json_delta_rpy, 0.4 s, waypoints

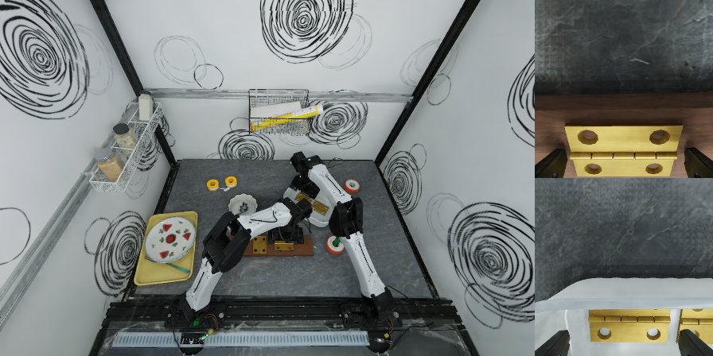R 498 -122 48, 17 -10 -98, -54 -84 -1, 83. L 253 -13 45, -1 0 -100, 1 -100 0, 89. Camera -122 74 900, 64 -2 -77, 0 -100 2

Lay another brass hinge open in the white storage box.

{"right": {"position": {"x": -28.3, "y": 4.3, "z": 49.7}, "rotation": {"roll": 0.1, "pitch": 0.8, "yaw": 3.0}, "grip": 0.91}, "left": {"grip": 1.00}}
